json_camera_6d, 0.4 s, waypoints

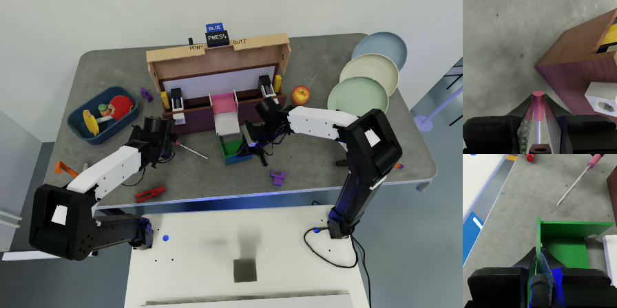R 25 2 854, -67 51 53, -29 -85 44, 4. L -209 -46 876, 4 -18 98, 45 -87 -18, 14. Camera 819, -1 -47 -88
{"right": {"position": [0.025, 0.002, 0.854], "rotation": [-0.680, -0.147, -0.719, -0.287, -0.848, 0.445], "gripper": 0.004}, "left": {"position": [-0.209, -0.046, 0.876], "rotation": [-0.891, -0.452, -0.046, 0.453, -0.873, -0.181], "gripper": 0.014}}

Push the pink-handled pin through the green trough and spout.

{"right": {"position": [0.026, 0.002, 0.854], "rotation": [-0.680, -0.149, -0.718, -0.286, -0.848, 0.447], "gripper": 0.000}, "left": {"position": [-0.219, -0.051, 0.902], "rotation": [-0.997, 0.011, -0.078, 0.013, -0.952, -0.306], "gripper": 0.000}}
